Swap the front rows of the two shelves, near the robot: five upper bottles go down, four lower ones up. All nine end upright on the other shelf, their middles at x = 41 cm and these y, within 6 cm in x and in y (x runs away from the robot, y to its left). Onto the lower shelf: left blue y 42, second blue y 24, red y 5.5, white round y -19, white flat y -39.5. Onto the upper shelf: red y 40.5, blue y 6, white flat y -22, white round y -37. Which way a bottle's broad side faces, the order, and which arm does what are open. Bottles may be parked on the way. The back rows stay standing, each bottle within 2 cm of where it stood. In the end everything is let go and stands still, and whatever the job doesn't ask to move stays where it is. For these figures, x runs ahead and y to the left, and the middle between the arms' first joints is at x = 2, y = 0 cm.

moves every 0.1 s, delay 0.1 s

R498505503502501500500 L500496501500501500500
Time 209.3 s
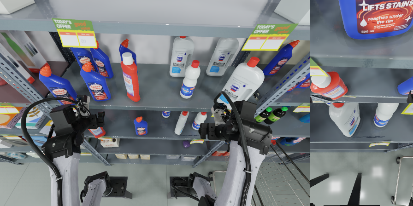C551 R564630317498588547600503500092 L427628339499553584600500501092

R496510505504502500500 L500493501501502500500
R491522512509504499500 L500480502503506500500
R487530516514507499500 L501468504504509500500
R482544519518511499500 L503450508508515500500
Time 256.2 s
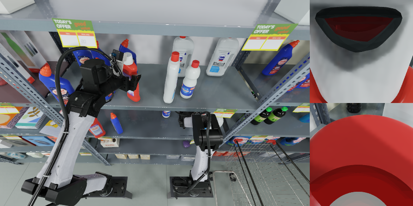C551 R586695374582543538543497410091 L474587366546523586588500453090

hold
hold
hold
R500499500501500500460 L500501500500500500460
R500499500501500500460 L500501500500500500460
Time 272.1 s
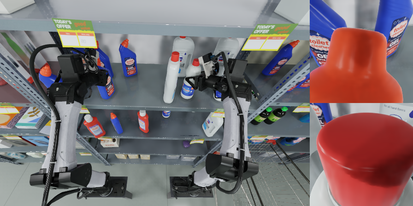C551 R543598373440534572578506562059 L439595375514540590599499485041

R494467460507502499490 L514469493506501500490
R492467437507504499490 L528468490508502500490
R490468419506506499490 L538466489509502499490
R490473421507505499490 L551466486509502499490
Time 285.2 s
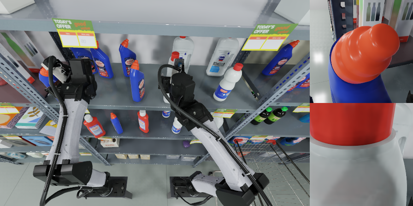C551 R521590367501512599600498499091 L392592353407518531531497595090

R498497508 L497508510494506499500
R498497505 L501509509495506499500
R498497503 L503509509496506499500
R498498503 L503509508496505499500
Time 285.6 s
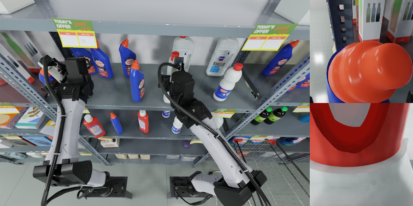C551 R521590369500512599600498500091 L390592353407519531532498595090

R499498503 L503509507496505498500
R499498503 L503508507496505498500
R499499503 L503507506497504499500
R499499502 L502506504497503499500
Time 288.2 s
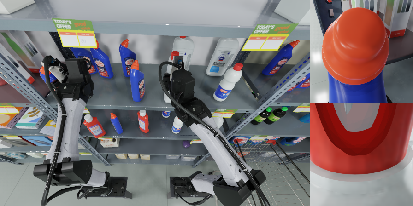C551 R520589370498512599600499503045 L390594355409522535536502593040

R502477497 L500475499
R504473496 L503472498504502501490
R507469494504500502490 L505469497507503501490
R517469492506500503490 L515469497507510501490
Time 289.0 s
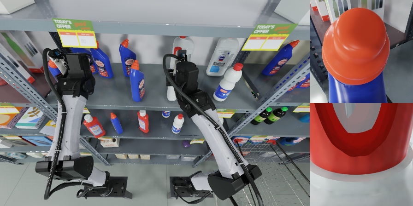C551 R526588375497519598600498503045 L398591363419526552555505583040

R558470474509499500490 L554479505506538500490
R543471470509497500490 L554484508505539500490
R529471468509494499490 L555487510505539500490
R514474471510493499490 L547488506506533500490
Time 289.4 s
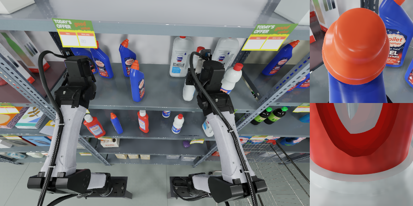C551 R548588375503521598600500497045 L413591367443527577581504558040

R506477473510493499490 L539486501507527500490
R499483476509494499490 L527486495508518499490
R498488478509496499490 L518486491509512499490
R497492480508497499490 L512491490508508499490
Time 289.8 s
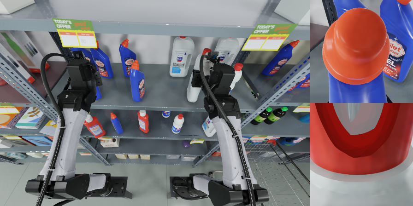C551 R551589373499518598600500501045 L422594371462528588592504538040

R497496482506498499490 L510496491506506499490
R498498485504498499490 L509498493505505499490
R498499486503498499490 L508500494504505499490
R498499488503498500490 L508500496503504499490
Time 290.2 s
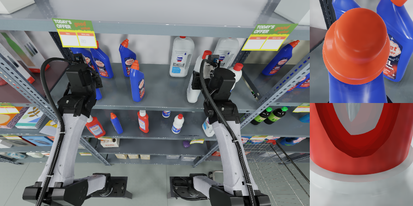C551 R551589371498514599600500502045 L422594370464524590593502537040

R498499488 L508500497502504499490
R498499489 L508499498501504499490
R499498490 L508499498501504499490
R499498490 L508499498501504499490
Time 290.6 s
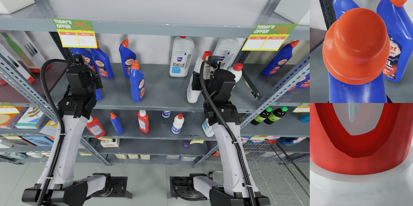C551 R551589371498513599600500502045 L422594369464523590593502537040

R499498490 L508499498501504499490
R498498491 L508499498501504499490
R498498493 L507499498501504499490
R498498496 L506499499501503499490
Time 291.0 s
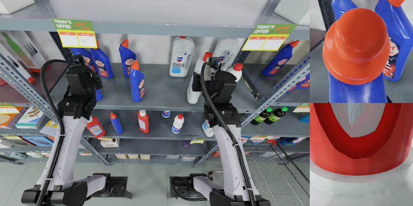C551 R551589369498512599600500502045 L423594369465522591594502535040

R498498498 L504499500
R498498499
R498498499
R499498499
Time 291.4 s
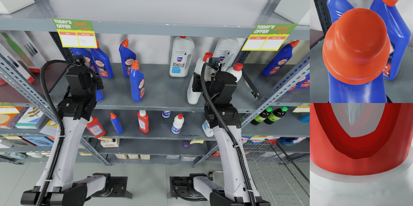C551 R551589368498512599600500502045 L425594369467522592594501533040

R498498499
R499498499500500500540 L500499500500500499540
R499498499500500500540 L500499500500500500540
R499499499500500500540 L500500499500500500540
R499505504498500500510 L498502499499498500514
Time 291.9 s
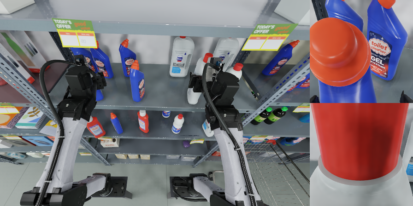C551 R551587366497509600600500503085 L425594369469522593595501532080

R500508505 L498502494499498500508
R500508502 L500502488
R500508494 L502502474
R500507486 L505506463498497500500
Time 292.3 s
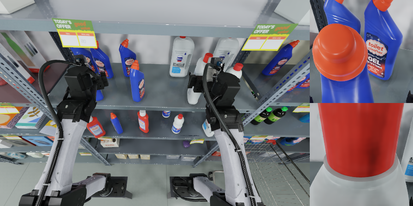C551 R551587366497510600600500503091 L427592367471520593595500530091

R500507477 L504509460498496500500
R500510474 L501510461498494500500
R500515471496500500500 L495523466496493500500
R500516470496500500500 L489534471495493501500
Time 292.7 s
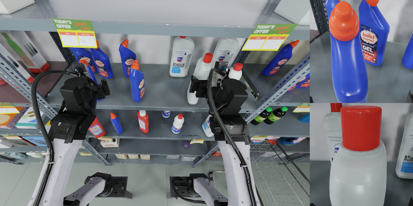C551 R551584356497507600600500503091 L433592353474519595596499527091

R500516471496500500500 L481554473493493500500
R501514475496501500500 L478567474492493500500
R501516485495501500500 L475577477492493499500
R502517494494501500500 L473581479491494499500
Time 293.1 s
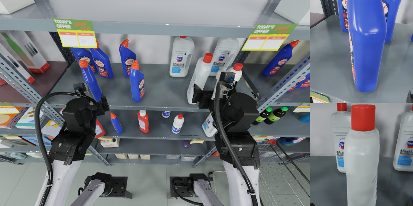C551 R551583342496506600600500504091 L429608342471524593595500530091

R502517502494501500500 L474585486491494498500
R502517508494501500500 L476586493491494498500
R502516509495501500500 L477589501490492498500
R502516509495501500500 L477589504489491497500
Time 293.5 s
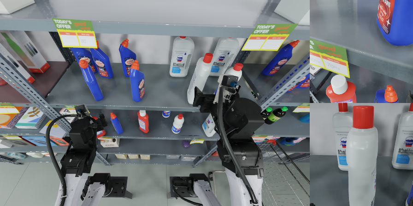C551 R551583339496506600600500504091 L421634337465529589593499537091

R502516509495501500500 L475589505489490497500
R502516509495501500500 L473591505489489496500
R502513508496501500500 L476587503488489496500
R502509507497501500500 L478581500488490496500
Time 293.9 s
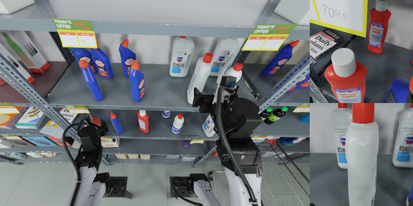C551 R551585340496508600600500504091 L414660341458535584589499545091

R502506505 L482560497491492497500
R502504503 L485545494492493497500
R502502501 L490528493494495498500
L492516494496496499500
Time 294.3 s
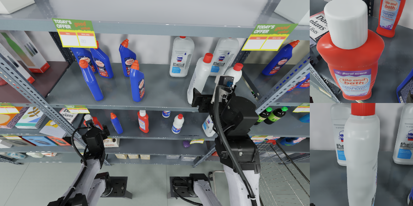C551 R551587341496510599600500504091 L411677342455542579587500549091

L493512493496496499500
L493512493496496499500
L493512493496496499500
L493512493496496499500
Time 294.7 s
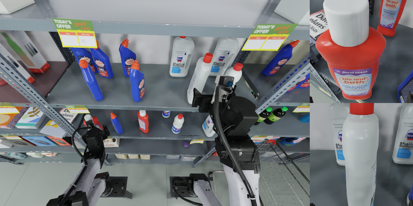C551 R552587342497510599600500503091 L410678342455542579587500550091

L494510494497497500500
L496507496498497500500
L498504497
L498500499
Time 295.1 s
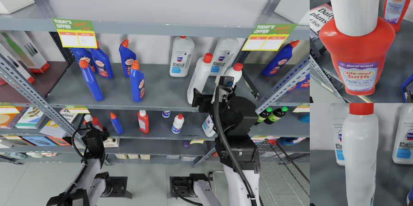C551 R552587342497510599600500503091 L410680341454545577586500551091

L498499499
hold
hold
hold
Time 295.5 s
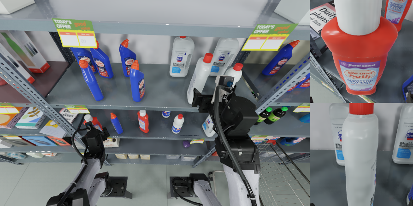C551 R552587342497510599600500503091 L409680340453545576585500552091

hold
hold
hold
L497499506502501501500
L494498512503501502500
